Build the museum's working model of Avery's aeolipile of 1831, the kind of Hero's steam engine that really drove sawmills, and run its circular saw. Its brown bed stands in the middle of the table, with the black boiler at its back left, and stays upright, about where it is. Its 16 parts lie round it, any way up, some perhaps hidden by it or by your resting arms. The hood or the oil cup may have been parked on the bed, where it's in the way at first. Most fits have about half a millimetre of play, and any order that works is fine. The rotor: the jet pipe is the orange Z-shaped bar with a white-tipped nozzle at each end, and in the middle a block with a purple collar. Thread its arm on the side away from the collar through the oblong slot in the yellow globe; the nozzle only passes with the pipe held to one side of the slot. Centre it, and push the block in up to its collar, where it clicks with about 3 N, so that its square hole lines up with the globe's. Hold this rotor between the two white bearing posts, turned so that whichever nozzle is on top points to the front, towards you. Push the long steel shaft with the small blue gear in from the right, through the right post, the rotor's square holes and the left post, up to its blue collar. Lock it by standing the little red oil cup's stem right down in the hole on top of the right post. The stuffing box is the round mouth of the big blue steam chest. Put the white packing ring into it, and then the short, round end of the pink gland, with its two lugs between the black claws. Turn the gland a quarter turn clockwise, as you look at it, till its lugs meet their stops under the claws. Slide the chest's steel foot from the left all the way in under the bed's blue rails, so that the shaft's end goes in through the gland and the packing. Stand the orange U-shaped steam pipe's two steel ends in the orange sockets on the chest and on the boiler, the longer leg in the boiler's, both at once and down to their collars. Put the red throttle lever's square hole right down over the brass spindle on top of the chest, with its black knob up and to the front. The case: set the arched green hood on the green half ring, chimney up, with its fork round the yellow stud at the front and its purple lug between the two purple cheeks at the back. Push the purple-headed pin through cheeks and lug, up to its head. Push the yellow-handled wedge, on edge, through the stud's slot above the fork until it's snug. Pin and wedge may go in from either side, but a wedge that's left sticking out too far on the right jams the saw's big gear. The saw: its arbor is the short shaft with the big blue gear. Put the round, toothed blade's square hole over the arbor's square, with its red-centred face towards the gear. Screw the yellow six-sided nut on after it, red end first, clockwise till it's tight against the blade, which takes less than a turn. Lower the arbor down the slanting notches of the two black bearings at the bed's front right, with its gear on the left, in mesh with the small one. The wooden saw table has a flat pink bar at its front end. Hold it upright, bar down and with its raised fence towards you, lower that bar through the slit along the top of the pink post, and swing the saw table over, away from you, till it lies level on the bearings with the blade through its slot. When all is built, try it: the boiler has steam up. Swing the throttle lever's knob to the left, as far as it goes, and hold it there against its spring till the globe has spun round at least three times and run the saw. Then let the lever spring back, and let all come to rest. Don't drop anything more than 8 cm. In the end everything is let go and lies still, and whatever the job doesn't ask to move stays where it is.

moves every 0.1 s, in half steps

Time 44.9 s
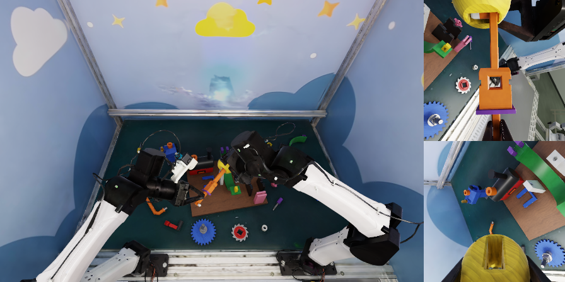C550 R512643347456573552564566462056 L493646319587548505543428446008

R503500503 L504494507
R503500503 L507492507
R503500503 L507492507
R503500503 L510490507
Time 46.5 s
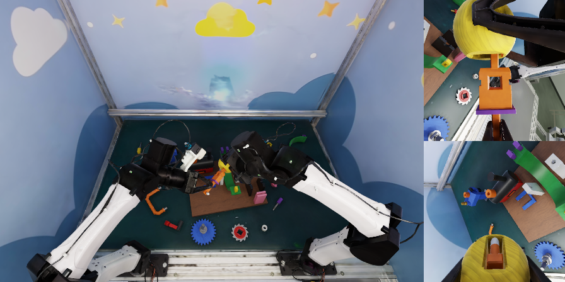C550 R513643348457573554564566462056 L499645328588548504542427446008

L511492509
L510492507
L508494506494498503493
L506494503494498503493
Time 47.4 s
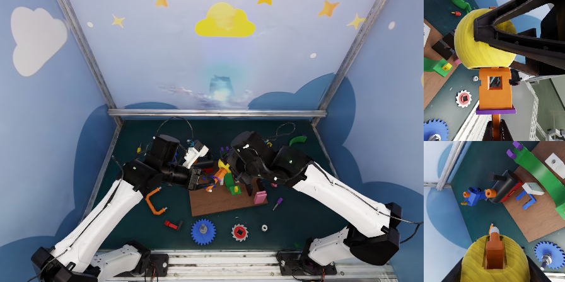C550 R513643348457573554564566462056 L501645330588548505543427447008

L503496497
L501498499
L501498499
hold
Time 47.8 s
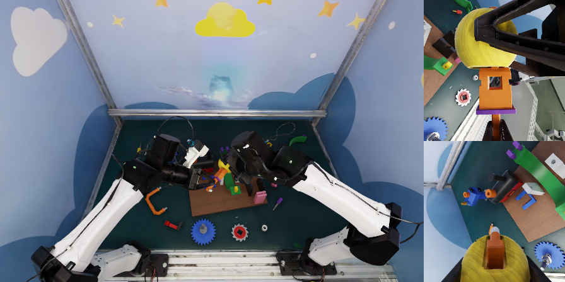C550 R513643348457573554564566462056 L501644330587549504544427448008

hold
L499502501
L494506506
L493510507
L490514510
L493514507
L493514507
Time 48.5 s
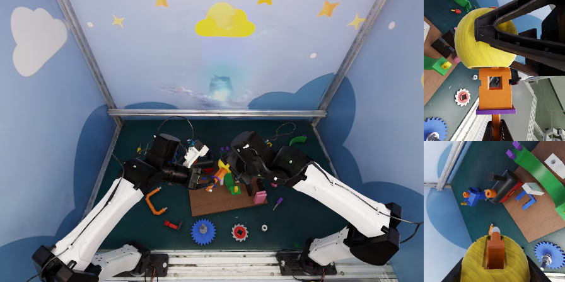C550 R513643348457573554565566462056 L501644330587549503543426448008

L494514506
L494514506
L493514507
L493514507
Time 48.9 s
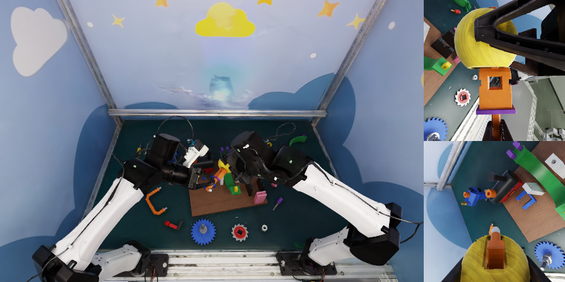C550 R513643348457573554564566462056 L501645330588548503542426447008

L494514506
L496512504
L496512504
L494510503
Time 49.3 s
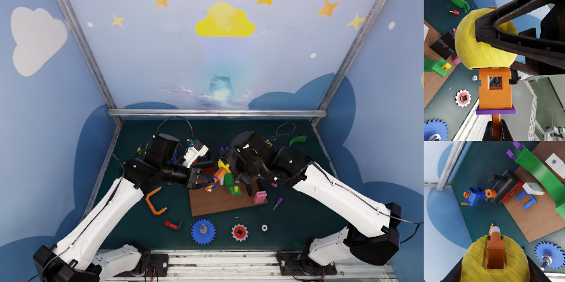C550 R513643348457573554564566462056 L500645330588547503541426446008

L496510501
L496508501
L497506500
hold
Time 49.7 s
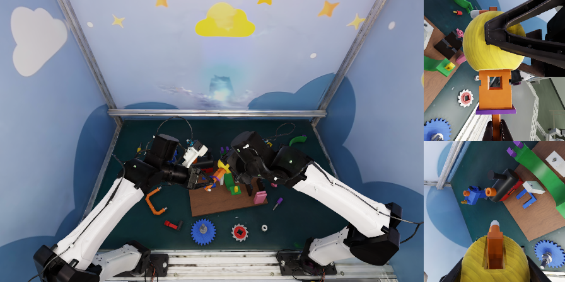C550 R512643347456573553564566462056 L500646331587548504543427447008

hold
hold
hold
hold
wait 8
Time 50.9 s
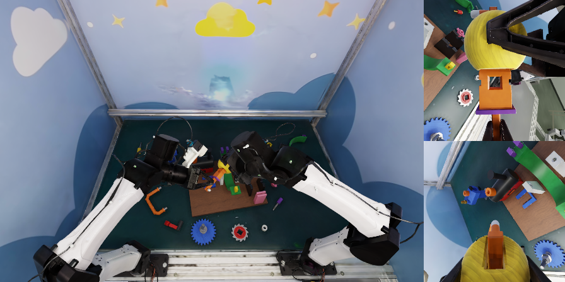C550 R512643347456573553565566462056 L500646331587549504543427447008

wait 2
L500498500
L503498503
L504496504
L504496504
L503496506
L503496506
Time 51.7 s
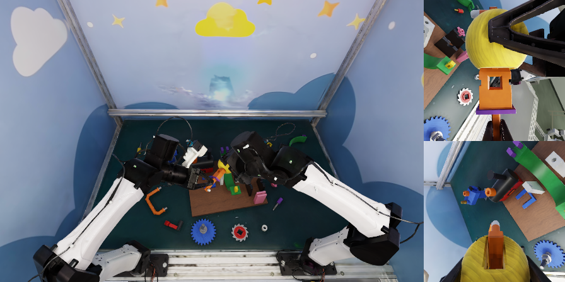C550 R512643347457573553565566462056 L500646331587549504544427448008

L504496504
L504496504
L504496504
L503496503
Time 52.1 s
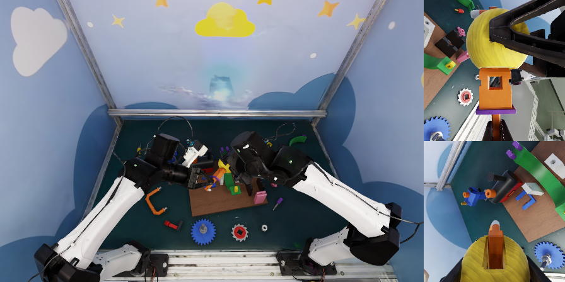C550 R513643348457573554565566462056 L500646331587549504544426448008

L503496503
L501496501
L501496501
L501496501
L501496501
L501496501
L501496501
L501496501
L501496501
L501496501
L501496501
L501496501
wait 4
L500498500
L496498496
L496498493
L496498493
L496498493
L496498493
L497498491
L497498491
L497500494
L497502494
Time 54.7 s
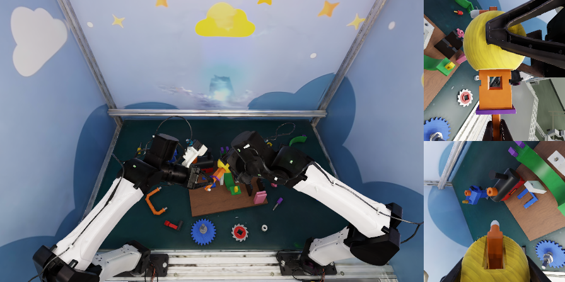C550 R512642347456572553564567462056 L500645331587549504543427448008

R503504503 L499504496
R504504501 L499506496
R506504503 L500506497
R506504503 L500506497
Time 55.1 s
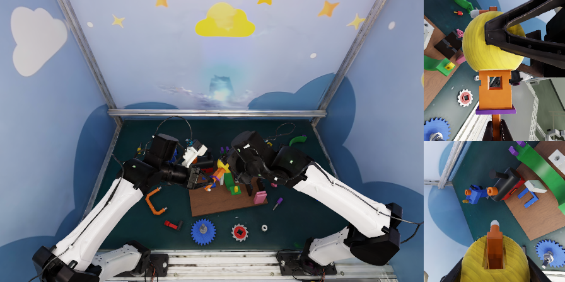C550 R512642347455572553564567462056 L500645331587548505543427447008

R506504503 L500506497
R504504501 L499506499
R504504501 L500504497
R504504501 L500504497
R504504501 L500504497
R504502501 L499504499
R504502501 L499504499
R504502501 L499504499
R503502503 L500504497
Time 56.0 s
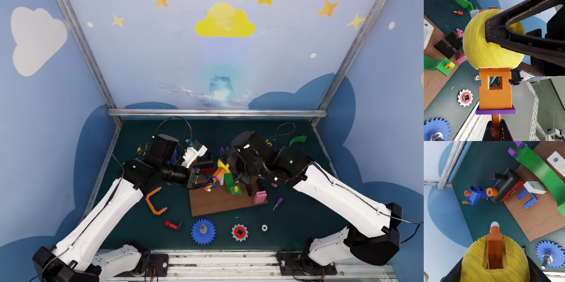C550 R512643347456572553564567462056 L500646331587549504543427447008

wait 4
L500498500
L501496501
L500494503
L500494503
L500494503
L501492501
L501492501
L500492503
L500492503
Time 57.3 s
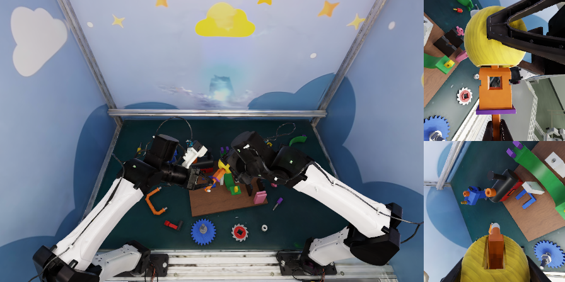C550 R513643347457573553565566462056 L499646330587549503543426448008

L500492503
L501494501
L500494503
L501494504
L501494504
L503494503
L501496504
L500496503
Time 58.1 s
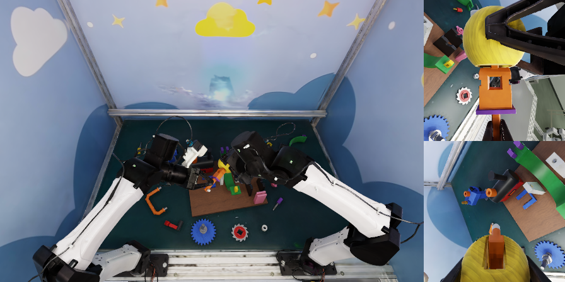C550 R512643347457572553564566462056 L499645330587549503544426448008

L500498503
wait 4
L501498504
L501498504
L506496509
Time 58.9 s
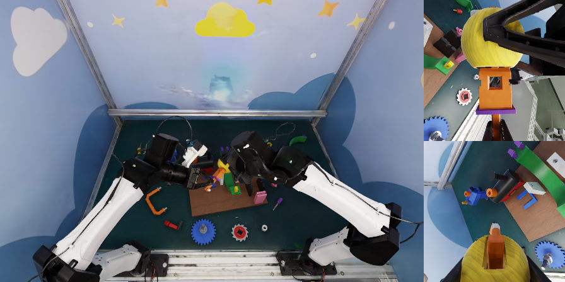C550 R512643348456572554564567462056 L500645330587549503543426448008

L508496511503502500493
L510496516
R500504497 L511496517
R500504494 L511496514
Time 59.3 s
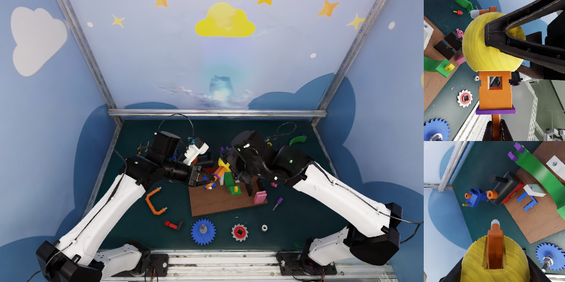C550 R513642348457572555564567462056 L501645332587549503543427448008

R499504493 L513494516
R496504493 L514494517
R499504493 L513494516
R500504494 L513494516504500499493
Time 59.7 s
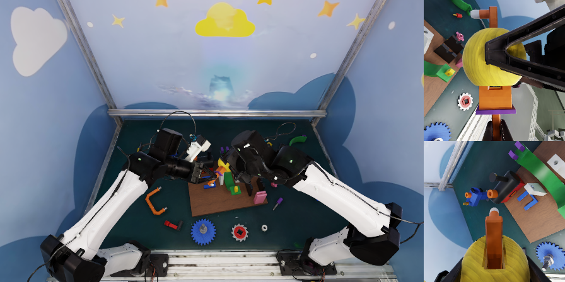C550 R512642348456572554564567462056 L502644335587549503543427447008

R500504494 L511494514
R501504496 L511494514
R503504497 L513492516504498499493
R504504499 L513492518504498499493
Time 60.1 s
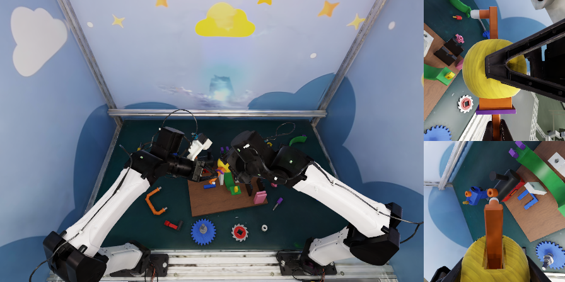C550 R512642348456572554564567463056 L503644336587548503542427446008

R503504500 L513490518506496497493
R503504500 L515490521506496497493
R501504499 L515488524506496497493
R501502499 L514488523507498499493
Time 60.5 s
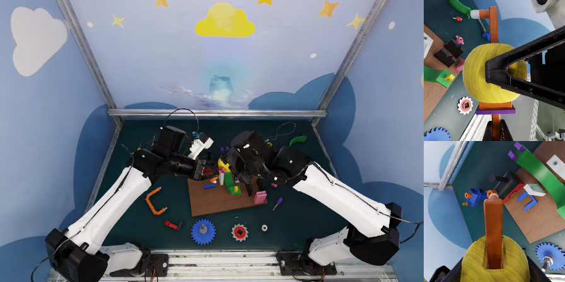C550 R513642348457572555564567462056 L504644337588548503542427447008

R500502497 L515488524507498499493
R499504496 L515488524507496499493
R497504494 L514488523507496499493
R496504493 L500500500500500500493
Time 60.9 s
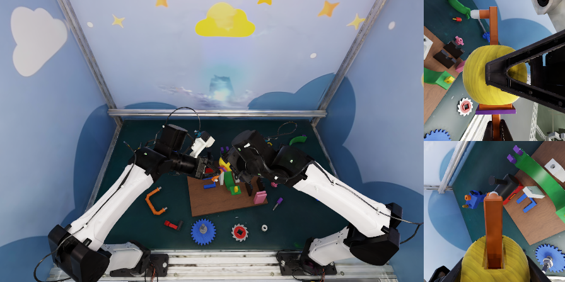C550 R513642349458572556564567462056 L505644338587548503542427447008

R494502491 L500500500
R494504491
R493502493
R493502493
R494502494 L500500503500500500514
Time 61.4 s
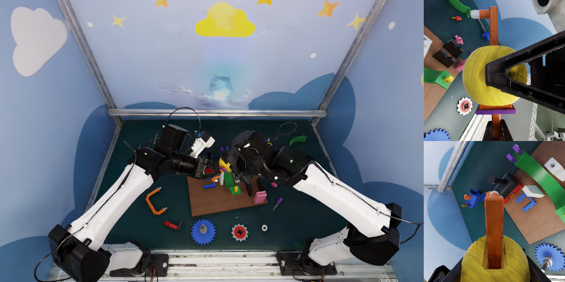C550 R513642348458572555564566462056 L505644338587549502542426447008

R494502494 L500500503501500499506
R497502497 L503498506503498500500
R507500510 L506500506
R510498513503506497490 L510500510504498499500
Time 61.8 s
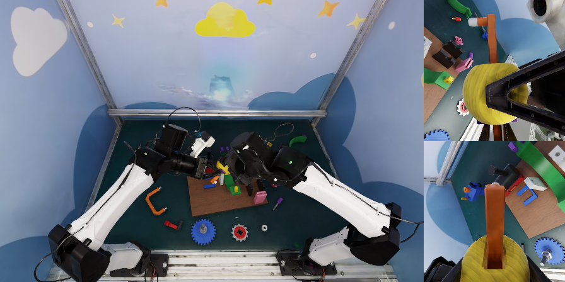C550 R511643346455573551565566463056 L505644338588548503542427446013

R510498513503506497490 L511498514506498500500
R508498511 L515498518507496499500
R506498509 L515498521506496500500
R504498507 L513498521504496499500
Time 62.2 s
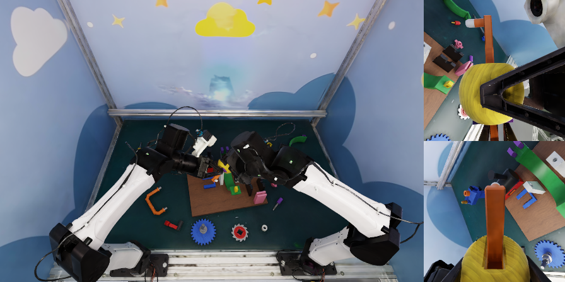C550 R512643347457573553564566462056 L507643339588548504541428444013

L511496523504496499500
L510492524507496499500
R497498497 L510490524507496499500
R496498496 L511486526509494497500
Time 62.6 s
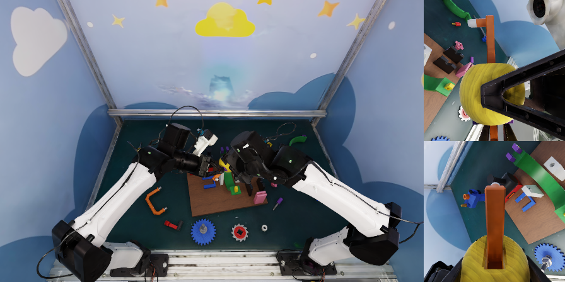C550 R513643348458573555565566462056 L508644340588547504541428444013

R494498494 L513484530511494497500
R494498494 L511484528511494497500
R493498493 L511482531511494497500
R493500493497494503490 L513482533513494496500
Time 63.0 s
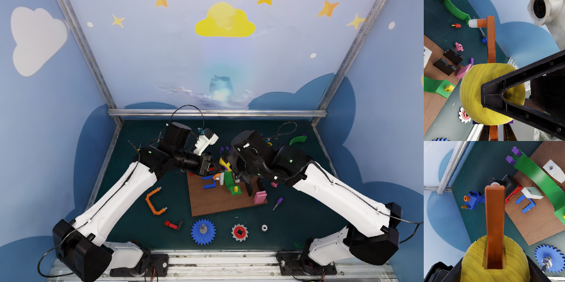C550 R514642349459572556564566461056 L508643341588547504541428444013

R492502491497494503490 L513484533511494497500
R490502490497494503490 L511484531511494497500
R490502490497494503490 L510484530511494497500
R489502489497494503490 L510484530511494497500
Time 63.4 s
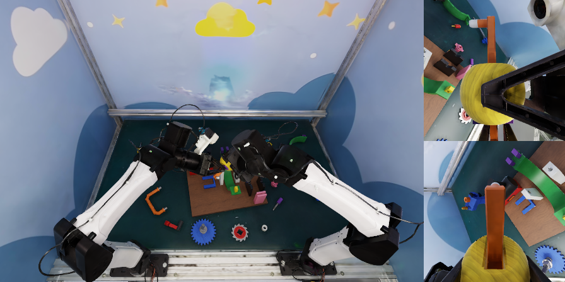C550 R514642349460572556564566461056 L509643341588547504541428444013

R490502487497494503490 L508484528511494497500
R489502489497494503490 L508484528511494497500
R489502489497494503490 L508484528511494497500
R489502489497494503490 L508484528511494497500
R489502489497494503490 L508484528511494497500
R489502489497494503490 L508484528511494497500
R490504487497494503490 L503492517506496497500
R489502489497494503490 L489502497497500500500
R489502489497494503490 L480508486493502501500
R489502489497494503490 L485506484493502501500
R493502493 L486506489
L490506496
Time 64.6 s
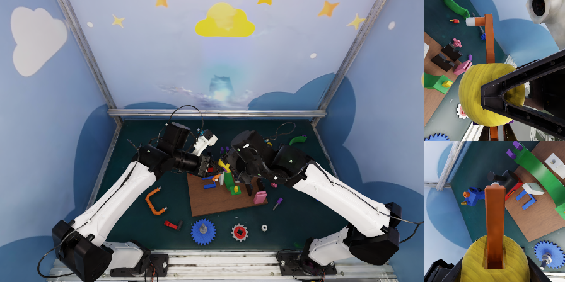C550 R513643348457573553565566462056 L507643339588548502541427446013

L493506499
L494506500
L494506500
R503500503 L496504501
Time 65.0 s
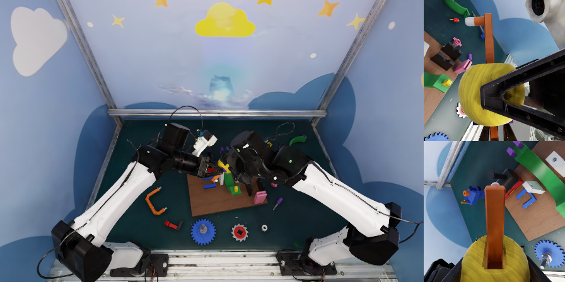C550 R512643347456573553565566462056 L507643339588548501541427446013

R504498504 L497502503
R504496504
R506498503
R506498503
R506498503
R506498503
R504498501
R504498501
R504498501
R504498501
R504498501
R504498501
R504498501
R504498501
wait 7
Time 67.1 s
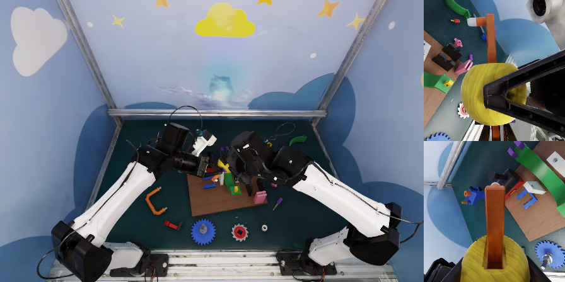C550 R512643347456572553564567462056 L507643339588548502541427445013

L492502491496502501500
L483502483491504503500
L466492480489502503511
L455482474486502503511
L442466473482488498512
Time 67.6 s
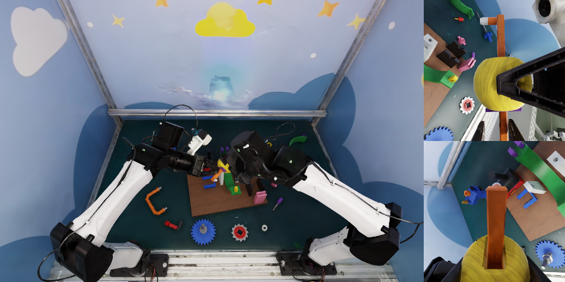C550 R512643347456572553564567462056 L502643340587549503543426448025

L439454467480478494506
L440454453469458488507
L442458442458444483500
R496492496500498511490 L444474437446432474509
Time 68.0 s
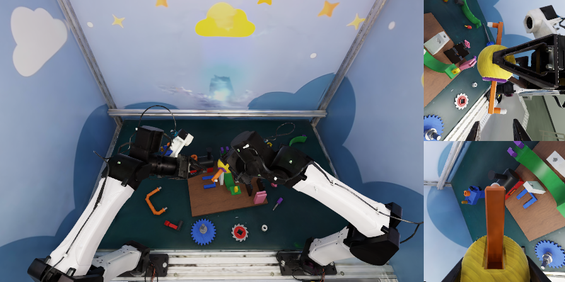C550 R512643347456573553564567462056 L492636334588545518548420465035

R490482493498496524490 L447478446441424466507
R493470482498490544490 L452480469440420453508
R496454476498488561490 L459476487444418443500
R502444470498486578490 L483468511448426430500
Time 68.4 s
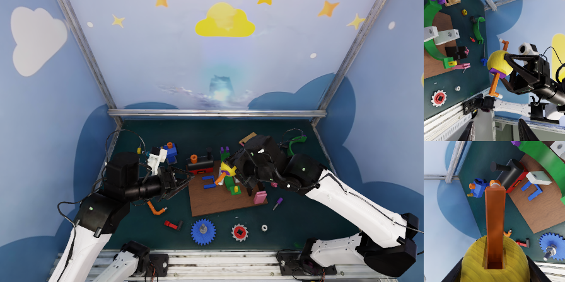C550 R515642343443565550554575463056 L483633326584533543536407500044

R499430467499482591490 L503460525452432423500
R486434480505478593490 L537470531455452429500
R472436494509476592490 L556478531459466433500
R457460514508480576490 L565496529465482453500
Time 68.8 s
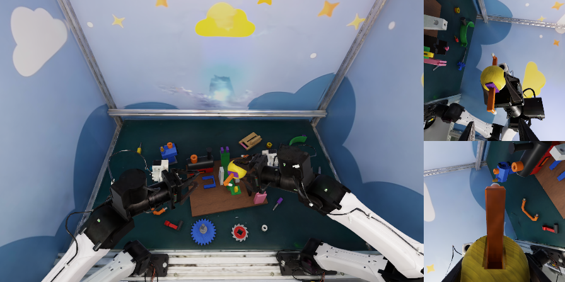C550 R519640341421539547524590465056 L491632327583519552507403525044

R452478528502482562490 L566514524469492472500
R456490532501486547490 L552512522479496484500
R463496534500488537490 L537508517487498490500
R470492524501490530490 L518498507494498491500
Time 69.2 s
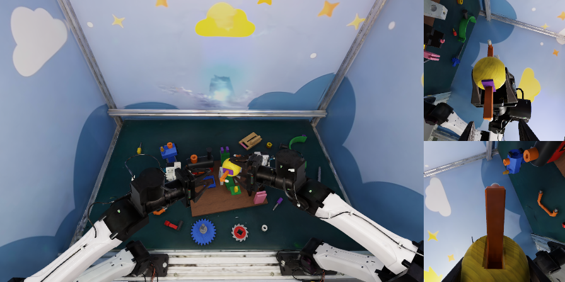C550 R515644345414526543509592463056 L498636330583519552500406535044

R476484515503490525490 L508492500496498493500
R482476507506492520490 L507496496
R484474504504494516490 L506500494
R487482504503496511490 L506500494
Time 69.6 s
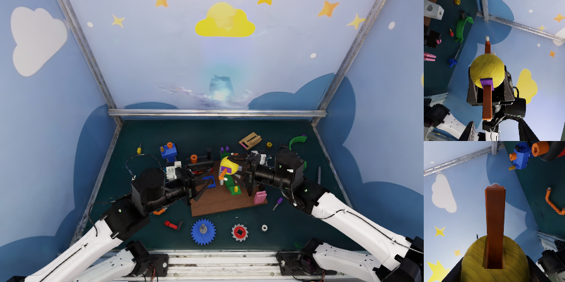C550 R513643346411520542504593464056 L498635331583518553498406535044

R487488504500496508490 L506500494
R490492504501496507490 L504500496
R491494503500496506490
R496494501
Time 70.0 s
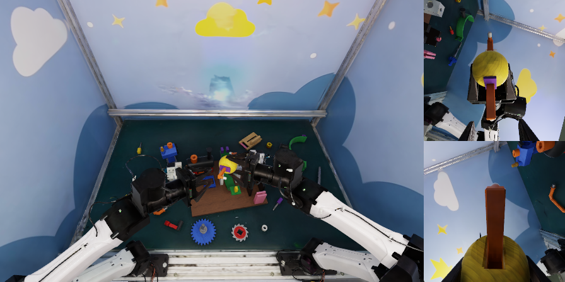C550 R512642347410518540502593464056 L499635330583518553497407536044

R499496501
hold
hold
hold
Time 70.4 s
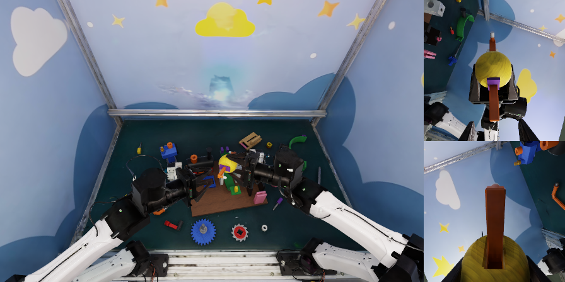C550 R512641347410516540501593464056 L499635330583518553498407536044

hold
L504496501503500500500
L508492506504500499500
L517492514
L522494520504498496500
L527496521
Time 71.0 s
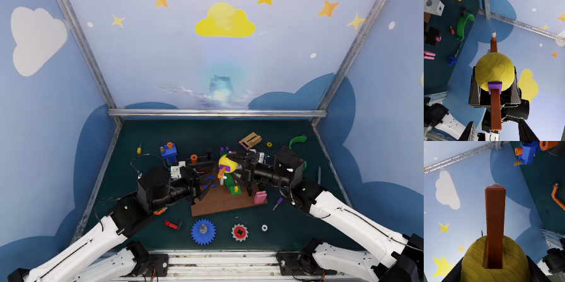C550 R512641347410516540501593464056 L502636332583519552498407537044

L527496519503498497500
L523498517
L515496513
L511492511
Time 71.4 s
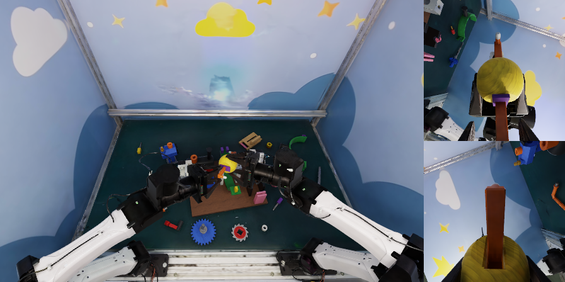C550 R512641347410516540501593464056 L507639335583520552499407538044

L510494510503498497500
L510492510
L510496510501498499500
L511496509
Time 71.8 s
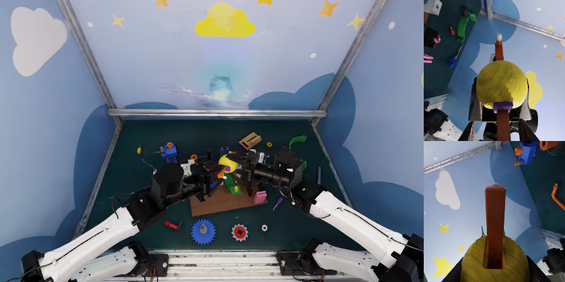C550 R512641347410517540501593464056 L509639336583520552500407538044

L510496510
L506490506
L501486504
L500484503
